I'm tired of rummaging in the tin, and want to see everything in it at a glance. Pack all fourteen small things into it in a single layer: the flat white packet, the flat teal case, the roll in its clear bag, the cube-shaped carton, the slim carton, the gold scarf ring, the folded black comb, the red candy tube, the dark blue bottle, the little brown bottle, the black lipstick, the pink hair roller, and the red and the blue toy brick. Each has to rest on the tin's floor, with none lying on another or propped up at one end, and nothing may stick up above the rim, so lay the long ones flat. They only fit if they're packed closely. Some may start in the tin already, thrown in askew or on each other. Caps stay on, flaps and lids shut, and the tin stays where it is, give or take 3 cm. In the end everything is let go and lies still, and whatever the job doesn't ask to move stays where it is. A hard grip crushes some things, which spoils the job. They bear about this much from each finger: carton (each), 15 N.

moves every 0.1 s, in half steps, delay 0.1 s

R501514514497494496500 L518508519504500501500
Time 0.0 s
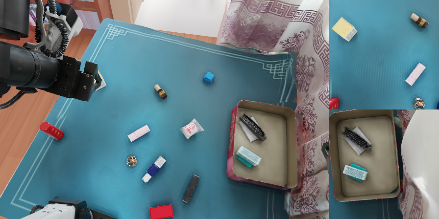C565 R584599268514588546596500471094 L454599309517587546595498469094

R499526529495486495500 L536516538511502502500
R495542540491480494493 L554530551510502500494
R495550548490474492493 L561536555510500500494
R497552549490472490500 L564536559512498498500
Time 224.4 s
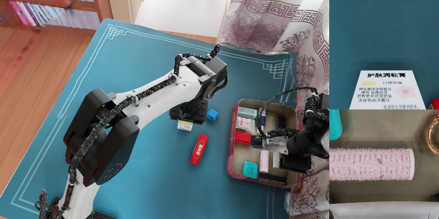C565 R588666283508600500522499598067 L516664311500600499598500481045

R503518504 L505508503
R502516502 L502512502
R503514504 L500512500
R501516504 L500514500
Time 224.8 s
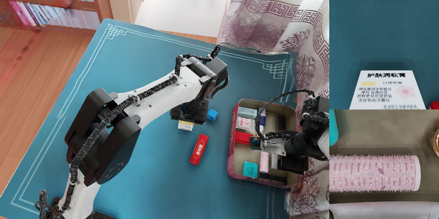C565 R588669283508600500522498598067 L517665311501600500598499481045

R500518500 L498516498
R500518498498500500500 L498516498
R499518494 L497514496
R499512496 L500510498
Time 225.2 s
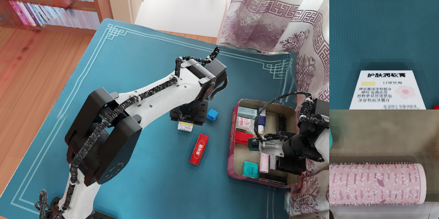C565 R588672283508600500522498598067 L517666311501600500598499481045

R499506496 L500508498
L500504500
L500504500
L498504498
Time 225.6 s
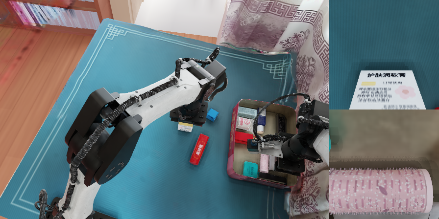C565 R588673282508600499522499598067 L517667311501600500598499481045

L498504498
L498504498
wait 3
R500500500498500500515 L500502500500500502515
R498500500498500500515 L500500500500500502515
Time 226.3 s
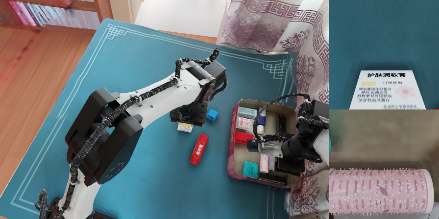C565 R588673282508600499522499598070 L516667310500600500598499481048

R498500500498500500509 L500500500500500500508
hold
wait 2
R500476502 L498476502
R501454504502500500500 L498456502
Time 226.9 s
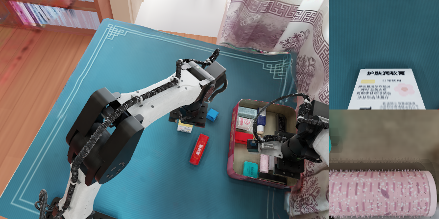C565 R588674282508600499522499598082 L517668310500600499598500481059

R491426508 L494422501
R483402509502502502500 L490392500500500502500
R449392522499510504500 L470368502502494500500
R415388533497516507500 L449352500506488499500
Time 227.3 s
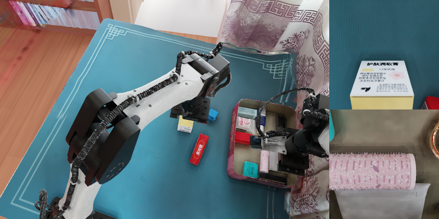C565 R589667284507600498522500597082 L518660311501600500598499481059

R398412540497520507493 L423368492506482499500
R402440533495522507493 L405382494506476499500
R418466528493526507500 L399402493506474499500
R442484517491524508500 L417434489503480504500
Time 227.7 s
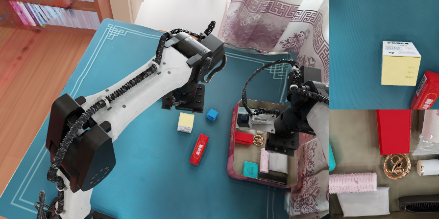C565 R576654294508600500527497596075 L510644312503600503599497489059

R439488524494524509500 L416456487503478504500
R430486530496522509500 L411464493506476501500
R419482544498522509500 L396462497510472500500
R432486529500518508500 L424456506514478497500
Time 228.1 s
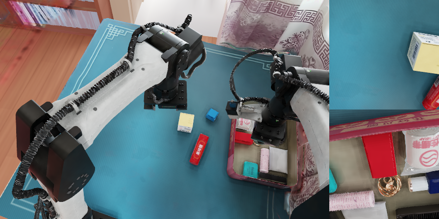C565 R568653300508600498535499594075 L498641310501600501600499500059

R432488527498520511500 L429460511517478495500
R432488527496522511500 L425472510518478497500
R423488543498522511500 L405480506516474497500
R432492529498518509500 L425474512518478497500
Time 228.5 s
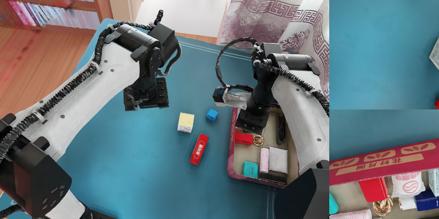C565 R558651309507600499543498590075 L484639309502600503599498514059

R431494523498516509500 L427472514518478497500
R436496526498518509500 L425476512518478497500
R434496539500520510500 L408482509518474497500
R442498527500516510500 L424480508516480497500
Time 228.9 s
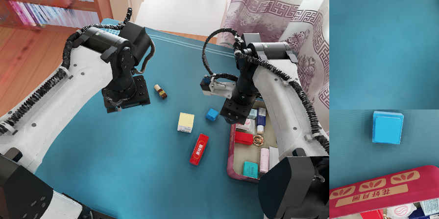C565 R551651314506600500548497588075 L474639310503600506597496525059

R452504515498512509488 L435480510518484497500
R463506507498510509488 L443484509516488497500
R467508510500510508494 L442490507516490499500
R469508510500508508500 L447486508516490499500
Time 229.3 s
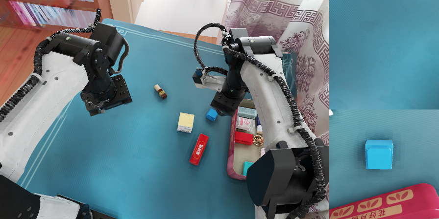C565 R546653318505600500552497585064 L463639310503600508593494537059

R469506510501506508500 L461484507516494497500
R471500508501504508500 L469486506514498499490
R474496505501502508500 L474488503512500500490
R476496504501502508500 L480490502510500500495
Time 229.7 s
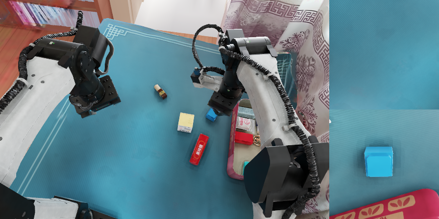C565 R545654319505600500554497584064 L457640310502599510590494543052

R478496504501502508500 L480490502510500500500
R478498502501502508500 L478490502510500500500
R478498502501500508500 L478490500510500500500
R480498504501500506500 L480486502510500500500
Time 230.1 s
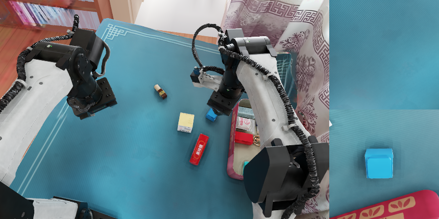C565 R544654319504600500555498584064 L455642309502600509589494544050

R486498503 L486482503512502500500
R493498503 L491480504512504498500
L493480503512504500500
L493480503510504500500
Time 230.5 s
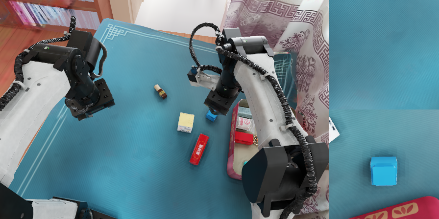C565 R541654320501600501555499584064 L454643309502600509589494545050

L493480503510504500500
L494484503508502499500
L496490503506502499500
hold
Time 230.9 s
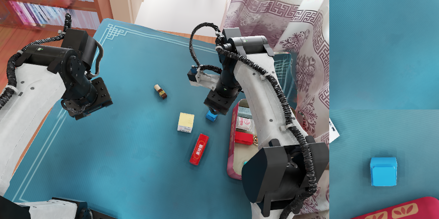C565 R541654320501600501555499584064 L453641309502599513589492544050

hold
hold
hold
hold
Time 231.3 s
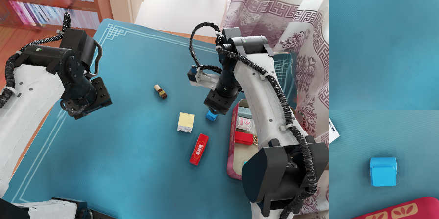C565 R541654320501600501555499584064 L453640310502599514590492543050

R501516508502500500500
R499534516506500501500
R497558517506500501500
R497574515506500501500
R497562515509500502500
R497548519511500502500
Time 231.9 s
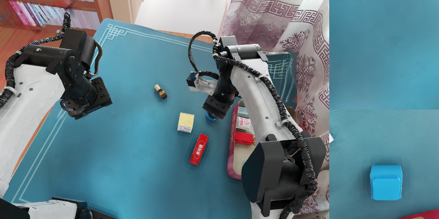C565 R541662319502600499555500584064 L453640310502599514590492543050

R496538519511500502500
R497532515509500502500
R498532511506500501500
R497526507
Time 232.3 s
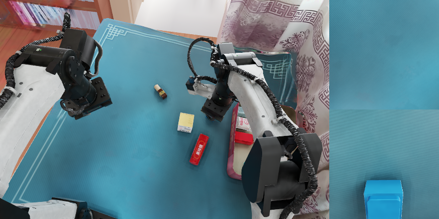C565 R541668320501600500555499584064 L453640310502599514590492543050

R497526505
R498526500502500502500
R498528498
R498526498500500500500
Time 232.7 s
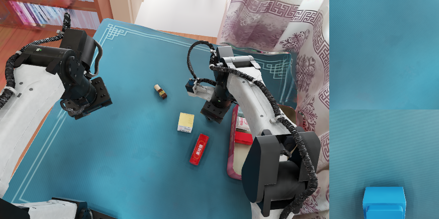C565 R541670319501600500555499584064 L453640310502599514590492543050

R498524498
R498520500
R498518500
R498516500
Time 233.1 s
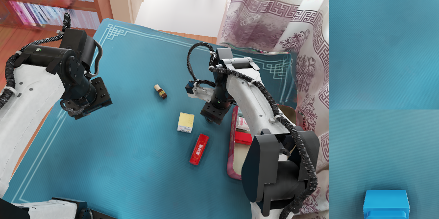C565 R541671319501600499555500584064 L453640310502599514590492543050

R498516500
R498516500
R498512500
R498506502
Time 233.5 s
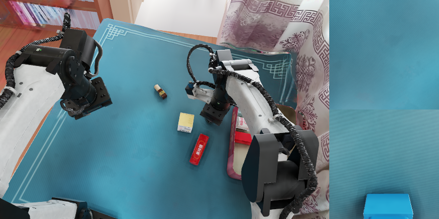C565 R541673319501600499555500584064 L453640310502599514590492543050

hold
hold
hold
hold
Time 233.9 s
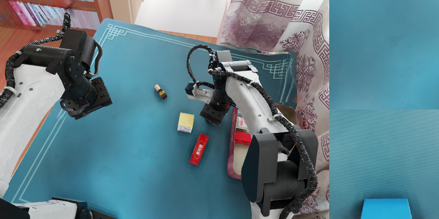C565 R541674319501600500555499584064 L453640310502599514590492543050

hold
hold
R500498498500500500461
R500498498500500500461
R500496500500500500480
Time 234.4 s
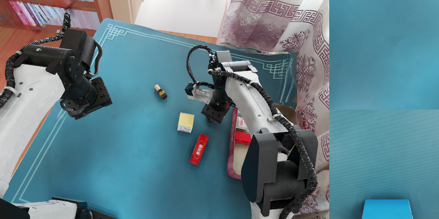C565 R541674319501600500555499584038 L453640310502599514590492543050

R500496500500500500494
R500496500500500500494
R500496500500500500494
R500474500500500500504
R501454496
R500422492496500501500
R502394487
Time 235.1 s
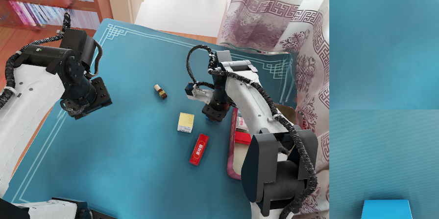C565 R541673319501600499555500584031 L453640310502599514590492543050

R509364492500498500500
R515354491502496500500
R546380483502490500500
R574422472500484498500
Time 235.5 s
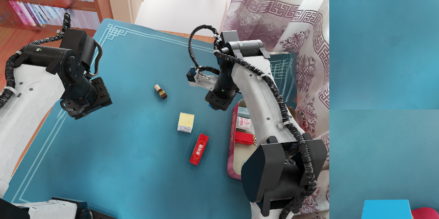C565 R541655323501600505554495584031 L453640310502599514590492543050

R596462459493480495500
R581468466495484497500
R579462475502480498500
R577460475506476497500
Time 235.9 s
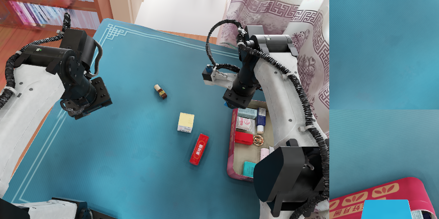C565 R555652320501600503550497587031 L453640310502599514590492543050

R587460475507472497500
R570462485509478496500
R578464493514478497500
R578468495515474495500
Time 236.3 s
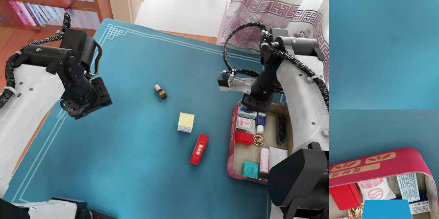C565 R564651316501600501543498590031 L453640310502599514590492543050

R588470493515472495500
R573468496515476495500
R569470499515478495500
R559472499515478495500
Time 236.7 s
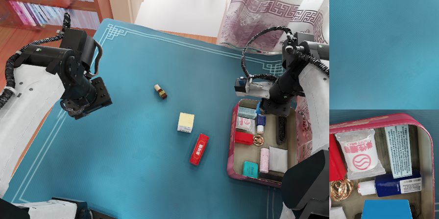C565 R576651315502600503535497594031 L453640310502599514590492543050

R557474499513480495500
R551472500513482495500
R547472501513484495500
R533472502512488498500
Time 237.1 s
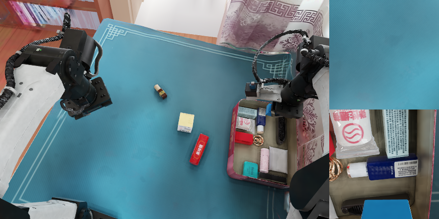C565 R583652314502600505528495596031 L453640310502599514590492543050

R524476499510490498500
R520480496508492499500
R520484496508492499500
R521484494508492499500
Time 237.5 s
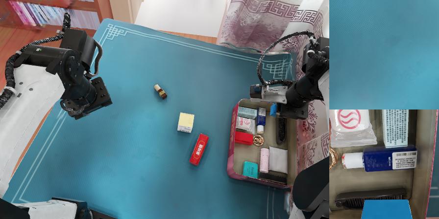C565 R586653314503600505525494597031 L453640310502599514590492543050

R524484496508494499500
R524482496508494499500
R520476498510494498500
R514476499510496498500
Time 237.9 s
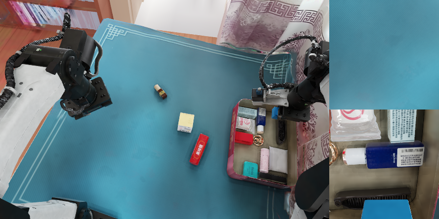C565 R588655313502600505523495597031 L453640310502599514590492543050

R510472500510496498500
R511468502510496498500
R511466502510496498500
R511466502510498498500
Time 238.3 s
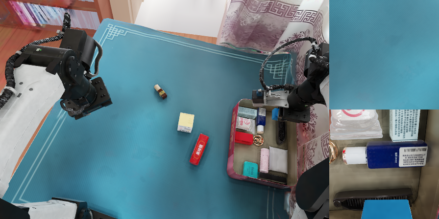C565 R588656312502600504522495597031 L453640310502599514590492543050

R509470502510498498500
R507478503506498499500
R502492502
hold
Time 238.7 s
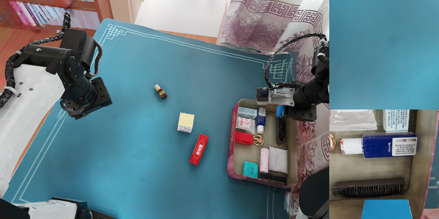C565 R589651313503600509521490597031 L453640310502599514590492543050

R500506500
R500504500
R500504500
R500504500
R500504500
R500504500
R500504500
R500504500
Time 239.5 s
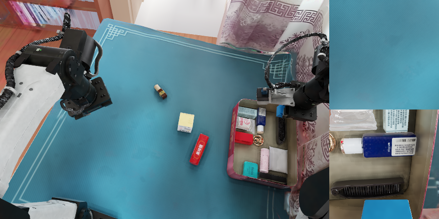C565 R589651313503599510520490597031 L453640310502599514590492543050

R500506498
R500508498
R499508496
R499508496
R499508496
R499508496
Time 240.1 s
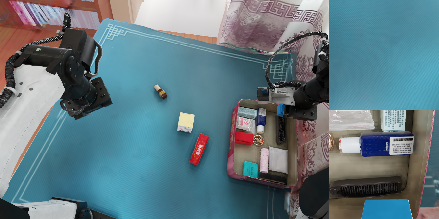C565 R590651313503599510520489597031 L453640310503599514590492543050

R499506496
R499502496
hold
hold
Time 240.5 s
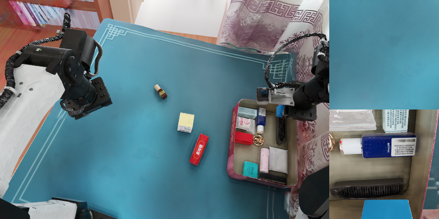C565 R590651313503600509520491597031 L453640310503599514590492543050

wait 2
R505518503
R507536507498502498500
R508556511
R507570513
R506574509
R505566507500500498500
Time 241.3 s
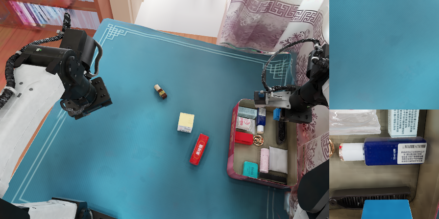C565 R589658312502600505521494598031 L453640310503599514590492543050

R506546509
R507528513506500497500
R506516511506500497500
R506512509
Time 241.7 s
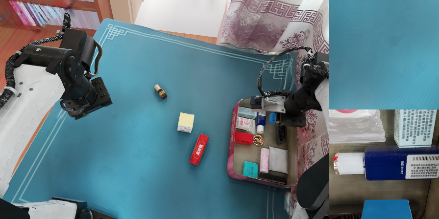C565 R589664312501600504521496598031 L453640310503599514590492543050

R506510509
R505510507
R505510505
R505514507
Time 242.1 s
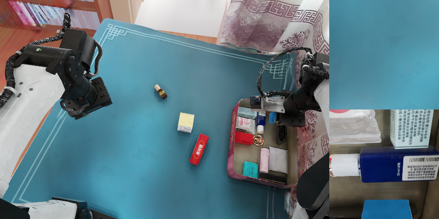C565 R590665313502600505521495598031 L453640310503599514590492543050

R506518511504502497500
R503524507
R502530502
R502530500
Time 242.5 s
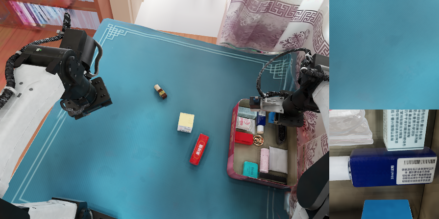C565 R590667314502600507521492598031 L453640310503599514590492543050

R502526500
R500522500
R499522496498500500500
R502516498
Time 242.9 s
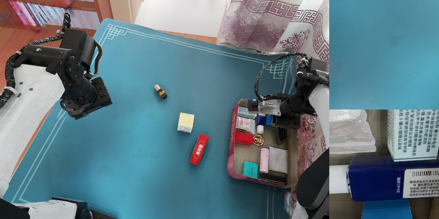C565 R590670313502600507521493598031 L453640310503599514590492543050

R500512498
R500510498
R500508498
R499506496
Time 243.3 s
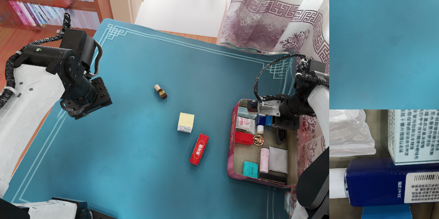C565 R590671314502600507521492598031 L453640310503599514590492543050

R499506496
R499506496
R500504498
hold
hold
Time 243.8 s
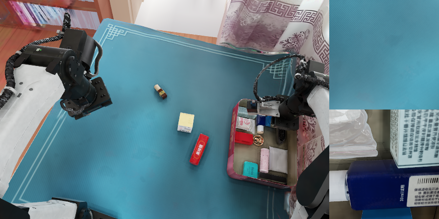C565 R590672313502600506521493598031 L453640310503599514590492543050

hold
hold
R500498500500500498514
R500498500500500498509
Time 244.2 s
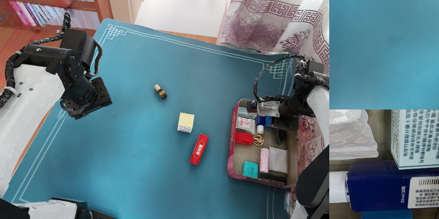C565 R590672313502600506521493598033 L453640310503599514590492543050

R500498500500500498505
hold
hold
hold
